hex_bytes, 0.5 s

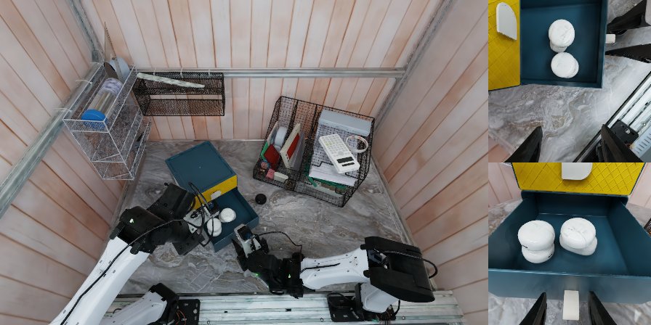R -16 773 301, -55 37 75, 81 -1 59, 41. L -147 661 276, 19 92 34, 58 17 -80, 59. Camera 888, 0 78 63, 100 0 0

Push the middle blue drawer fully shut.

8F9832B328057BC7D596E7FF7FD7EC8098167FF67A
